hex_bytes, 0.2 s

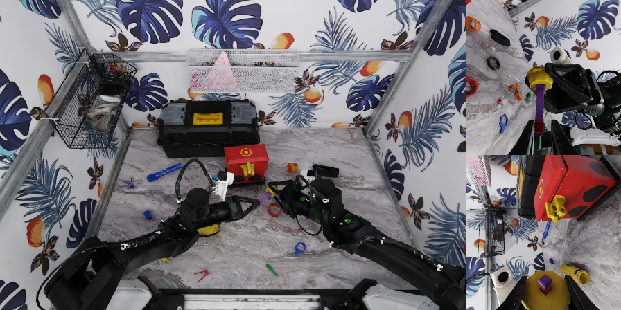R 122 685 414, -67 36 66, 32 93 -18, 40. L 59 684 366, 93 14 34, 26 -91 -34, 20. Camera 900, 0 78 63, 100 0 0

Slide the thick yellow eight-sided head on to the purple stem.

7FE7FF8028087FA801FFF80A7D087F7B78067E3C7C
